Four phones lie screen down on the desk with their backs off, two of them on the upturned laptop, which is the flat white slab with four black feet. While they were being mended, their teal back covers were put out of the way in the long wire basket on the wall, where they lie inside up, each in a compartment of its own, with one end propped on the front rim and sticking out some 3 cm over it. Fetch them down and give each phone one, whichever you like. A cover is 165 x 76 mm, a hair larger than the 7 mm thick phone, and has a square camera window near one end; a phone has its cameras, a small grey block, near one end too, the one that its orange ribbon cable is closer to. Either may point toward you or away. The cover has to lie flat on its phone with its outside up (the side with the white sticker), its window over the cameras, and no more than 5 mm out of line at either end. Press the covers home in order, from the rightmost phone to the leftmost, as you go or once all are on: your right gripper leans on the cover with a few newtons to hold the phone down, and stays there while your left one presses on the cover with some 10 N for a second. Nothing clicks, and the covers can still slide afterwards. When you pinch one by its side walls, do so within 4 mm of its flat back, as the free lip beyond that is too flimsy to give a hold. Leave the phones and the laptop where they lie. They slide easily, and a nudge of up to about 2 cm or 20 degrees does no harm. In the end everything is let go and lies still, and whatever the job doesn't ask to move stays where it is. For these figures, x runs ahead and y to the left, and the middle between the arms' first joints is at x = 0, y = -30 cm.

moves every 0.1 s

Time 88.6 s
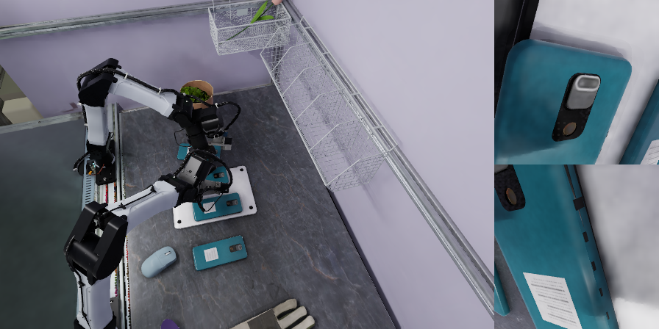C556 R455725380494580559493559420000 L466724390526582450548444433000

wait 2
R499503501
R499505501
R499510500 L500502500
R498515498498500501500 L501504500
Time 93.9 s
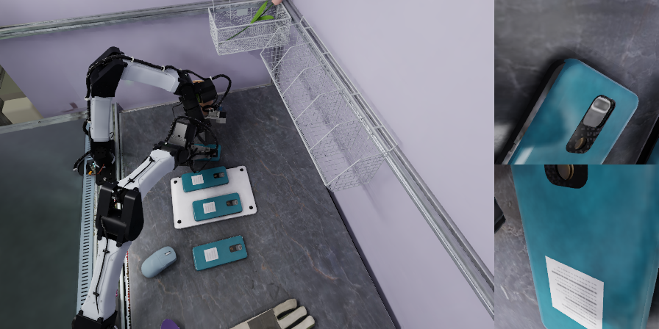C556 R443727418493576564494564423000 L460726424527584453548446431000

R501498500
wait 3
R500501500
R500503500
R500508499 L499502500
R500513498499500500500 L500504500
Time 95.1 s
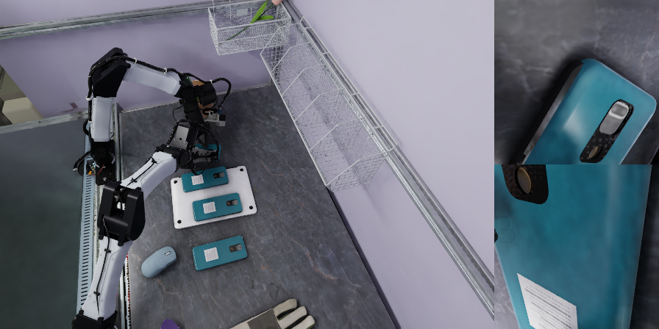C556 R443732418492577563493563423000 L459730424526584453549446431000

R494547472483501504500 L486522505504499509500
R493548470483501504500 L480528507506499512500
R493548470483501504500 L477531509507499514500
R493547471483501504500 L471537509508499517500
R493547470483501504500 L471537509508500517500
R493547470483501504500 L471537509508500518500
R493547471483501504500 L471537509508500518500
R493547470483501504500 L471537509508500518500
R494546472484501504500 L471537510508499517500
R494546472484501504500 L471537510508499517500
R494546472484501504500 L471537509508500518500
R494546472484501504500 L471537509508500518500
R494546472484501504500 L471537509508500517500
R494546472484501504500 L471537510508499517500
R494546472484501504500 L473534509508499516500
R494546472484501504500 L475532508507500515500
R494544473484501504500 L484521506505499510500
R494542474485501503500 L493510505504499505500
R496526483490501502500 L500494503502500501500
R498509491496501501500 L507479502501500497500
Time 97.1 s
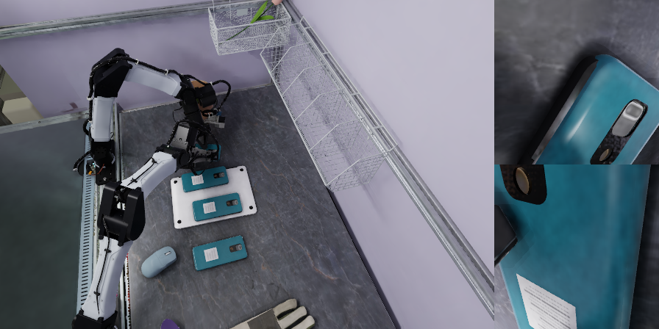C556 R443732418492577563493563423000 L458732423524584452550447432000

R499489497500500500500 L506463502502500495500
R500470502503500500500 L505448502503502493500
R508455495503499498500 L497431501510507486500
R516439488503499496500 L489419500517513479500
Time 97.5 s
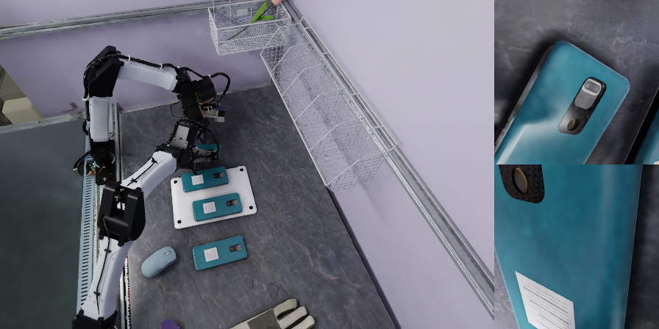C556 R443731417492578562493562422000 L458724424526584453547446430000

R540423469504497489500 L476415498525518472500
R558406452506495483500 L465421497531522470500
R570396431507493477500 L456434495536524471540
R572402416506491474500 L455441497539524471540
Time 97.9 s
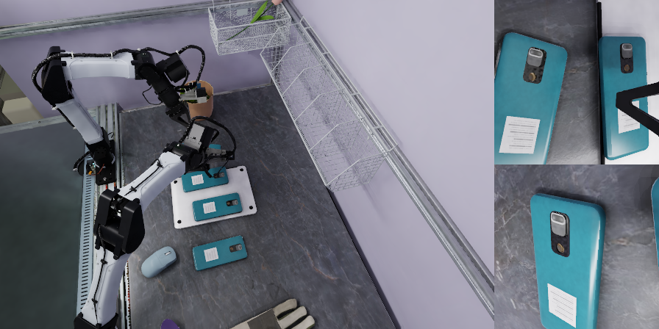C556 R460716405500578562500562422000 L449698421545583467516456412014

R560417404502489472500 L458451499539522474540
R548429400499487471500 L461457501538519475540
R533439394496485471500 L473472503530514482540
R525441390494484470500 L483483504522509489526
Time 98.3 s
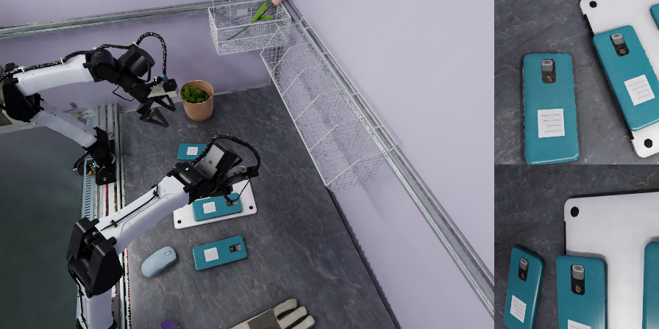C556 R484695366518578560521557420000 L435683419563576484487489401086

R510446390492484469500 L494491506514504494510
R500451390491483469500 L499495506509501497500
R483463388488482469540 L499495505506500497500
R473471387485482469540 L500492505505499496500
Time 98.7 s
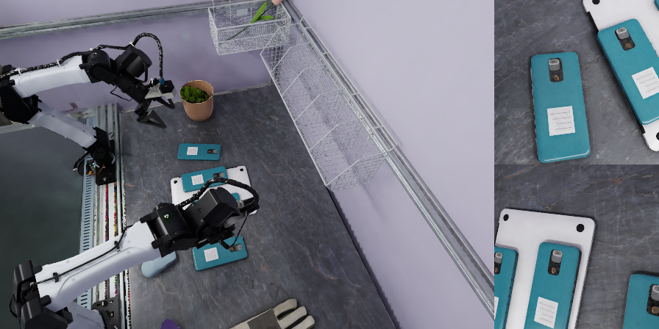C556 R487684327534578553541538417026 L435684419563576486484495401092

R460483392482482469540 L500492504505499496500
R453490400480481470540 L500492504505499496500
R455496429482482475540 L501492504504499497500
R463499452485483481526 L502494503503499497500
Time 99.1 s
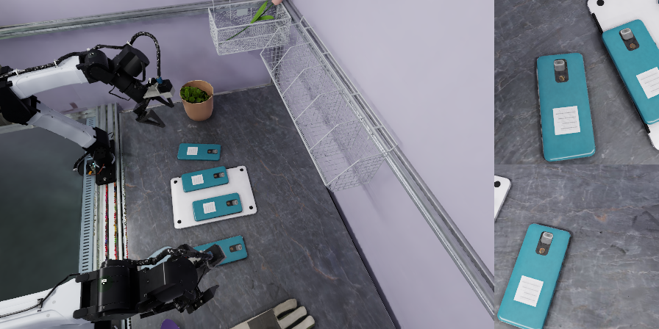C556 R477682295549576542553513416082 L434683420564576488484498401092

R477498482491485488510 L502496502
R486498497495489493500 L502496501
R491495504499492496500 L501498500
R492494505501494497500
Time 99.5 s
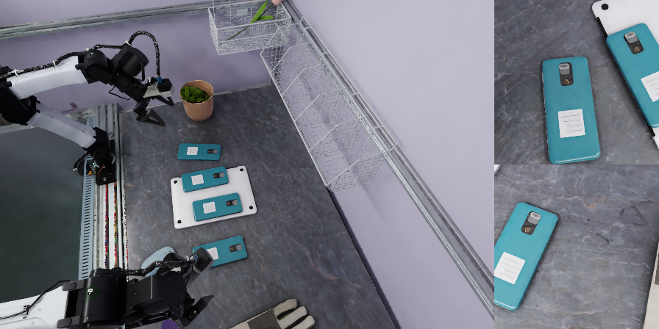C556 R473683290550577540562500421092 L434682420565575490485500401092

R493494504502496497500
R493493505503497497500
R494493504503498498500
R496494503502498498500
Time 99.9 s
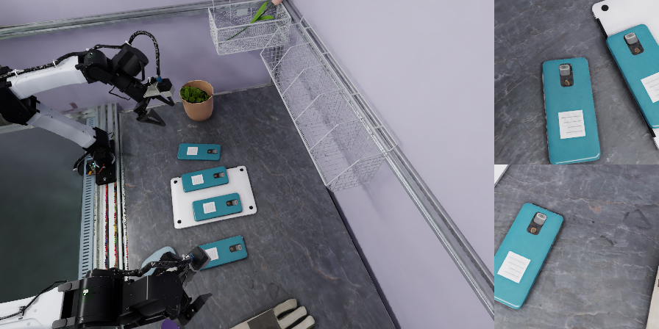C556 R471682291551576542564500423092 L435682420566575490484500401092

R498497502
R499499502
hold
hold
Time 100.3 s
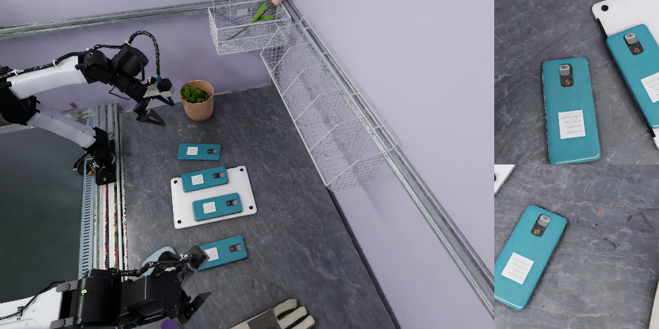C556 R471682291551575543565500424092 L435682420566575490484500401092

hold
hold
hold
hold
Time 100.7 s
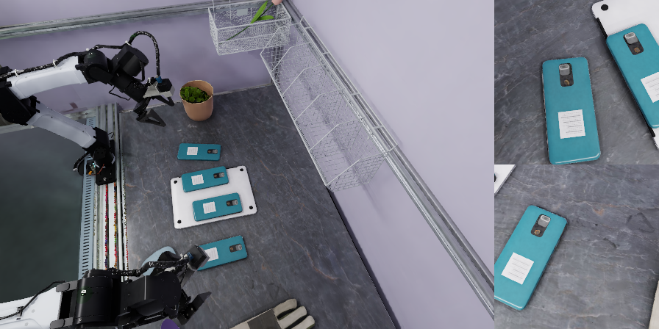C556 R471682291551575543565500424092 L435682420565575490484500401092

hold
hold
hold
hold
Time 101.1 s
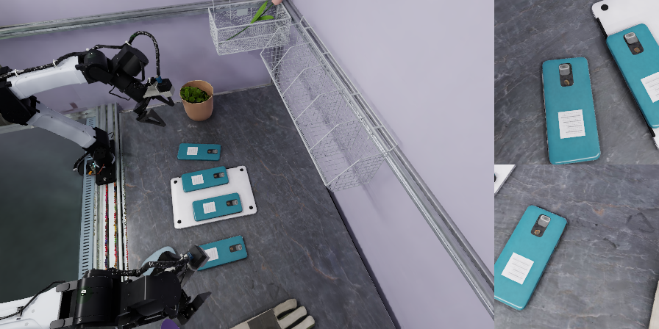C556 R471682291551575543565500424092 L434682420565575490484500401092

hold
hold
hold
hold
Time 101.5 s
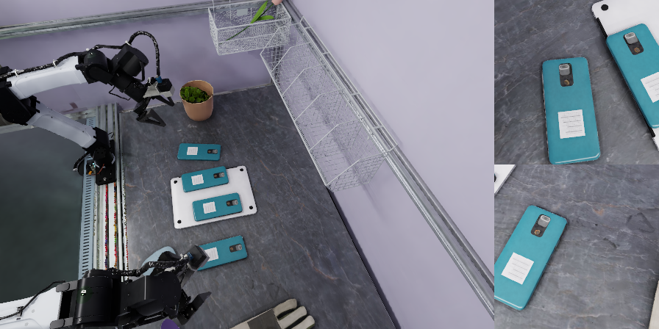C556 R471682291551575543565500424092 L434682420565575490485500401092

done
